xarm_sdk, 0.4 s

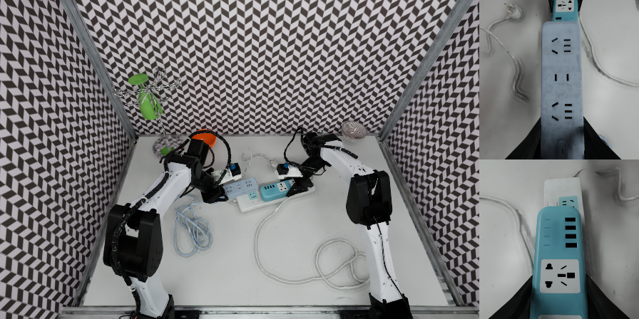R 430 -88 53, -22 61 -76, 96 27 -6, 56. L 366 142 124, 15 -49 -86, -95 -31 2, 44. Camera -86 80 883, 62 1 -79, 0 -100 -1
right.set_servo_cartesian([430.4, -88.2, 52.7, -175.7, -40.2, 102.8])
right.set_gripper_position(502)
left.set_servo_cartesian([366.5, 141.9, 124.2, 178.8, -30.9, -71.1])
left.set_gripper_position(393)

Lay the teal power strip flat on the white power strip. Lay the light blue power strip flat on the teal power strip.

right.set_servo_cartesian([439.1, -86.1, 48.2, -178.7, -40.0, 104.7])
right.set_gripper_position(807)
left.set_servo_cartesian([366.5, 141.9, 124.5, 178.7, -30.9, -71.0])
left.set_gripper_position(0)
